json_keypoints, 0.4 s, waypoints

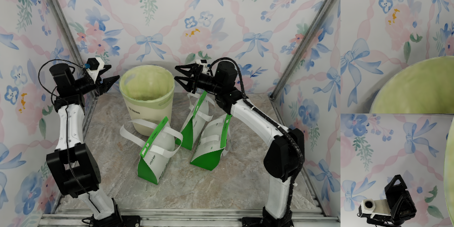R 466 60 412, 39 92 5, 5 3 -100, 50. L 467 321 413, 69 -73 -3, -69 -64 -35, 49. Camera -143 84 899, 64 1 -77, 1 -100 0
{"right": {"points": [420.0, -50.4, 406.0, 464.5, 58.9, 447.2, 468.0, 61.3, 377.0]}, "left": {"points": [384.7, 408.7, 416.2, 443.2, 299.4, 400.5, 490.9, 343.5, 424.7]}}

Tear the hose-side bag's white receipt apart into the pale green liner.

{"done": true}
